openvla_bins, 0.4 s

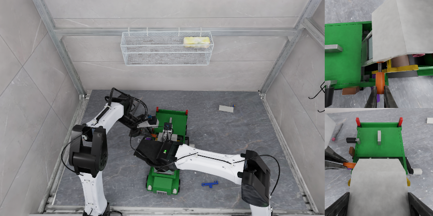R 18 158 807, 9 -13 99, 99 10 -8, 84. L -59 124 891, 68 54 49, -18 77 -61, 12. Camera 899, 0 -63 -78

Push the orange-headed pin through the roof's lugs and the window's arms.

128 128 128 128 128 128 116 124 130 130 128 124 126 0
